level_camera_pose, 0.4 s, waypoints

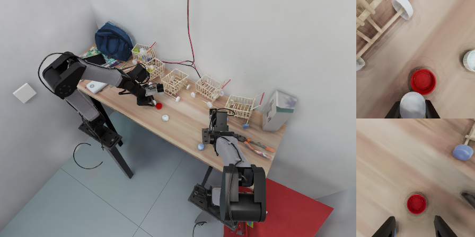R 156 844 419, 1 86 51, 100 -3 5, 51. L -129 875 622, 47 88 8, 12 3 -99, 32. Camera 907, 0 86 51, 100 0 0
R539711355501586551600497505051 L468719406547588508512503401032

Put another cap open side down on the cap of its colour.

R540714361488585551595495531053 L476709386545589512527500404021
